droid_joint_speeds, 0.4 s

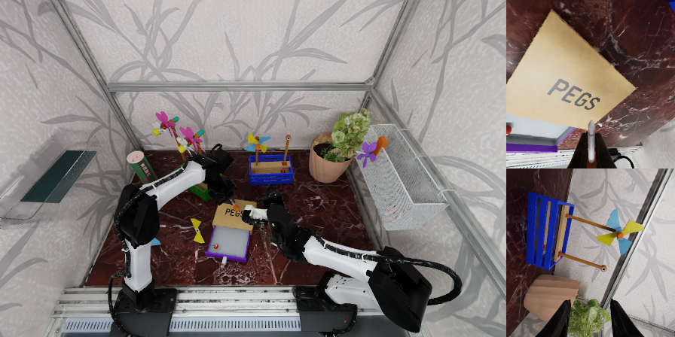R joints 49 67 27 26 43 -95, 307 -131 219, 98 7 -18, 15 28 95, 38. L joints -33 115 97 -61 18 -68, 329 26 124, -2 -35 -94, 55 -79 28, 5. Camera -134 -61 878, 65 0 -76, -1 -100 0

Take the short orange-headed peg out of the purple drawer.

[0.35, 0.27, -0.16, 0.33, 0.28, -0.19, 0.58, -0.08, 0.37, 0.60, -0.19, 0.13, -0.41, 1.00]
